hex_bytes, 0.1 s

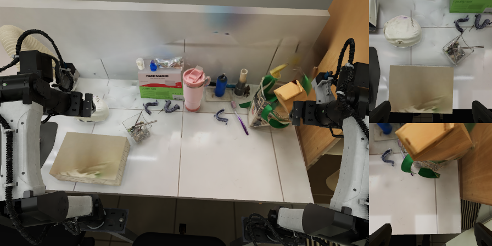R 374 565 379, 3 88 47, 100 2 -8, 94. L -328 567 414, 5 89 46, 100 -2 -7, 94. Camera 884, 0 85 53, 100 0 0

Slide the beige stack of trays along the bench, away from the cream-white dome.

8008008008008008000007E379E8808027B978B000
